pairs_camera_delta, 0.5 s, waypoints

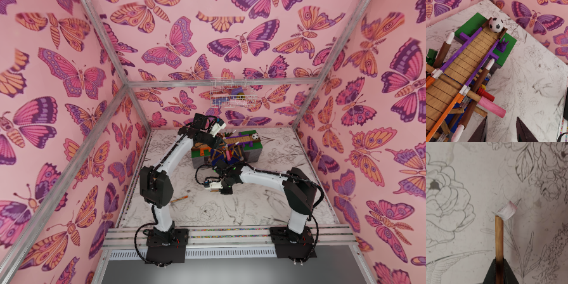R 41 267 847, -29 60 75, -6 -79 61, 7. L 53 6 810, 77 21 60, 50 38 -78, 29. Camera 886, -1 -64 -77

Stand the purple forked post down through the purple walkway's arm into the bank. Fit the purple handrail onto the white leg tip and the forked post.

R: position x=+42 y=-55 z=-26 rotation rx=+10.6 ry=-6.4 rz=+4.5 grip=-7 | L: position x=+0 y=+0 z=+0 rotation rx=+0.0 ry=+0.1 rz=+0.0 grip=+1
